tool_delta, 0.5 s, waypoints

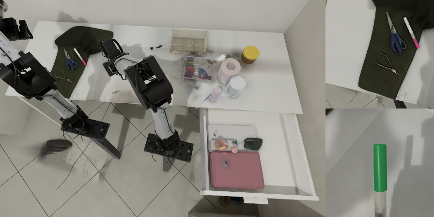R -238 788 586, -32 78 54, 84 -3 55, 7. L -546 558 541, -7 90 43, 98 0 18, 95. Camera 877, 0 91 41, 100 0 0

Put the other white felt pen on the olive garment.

R565298547535498461493 L500500500500500500500
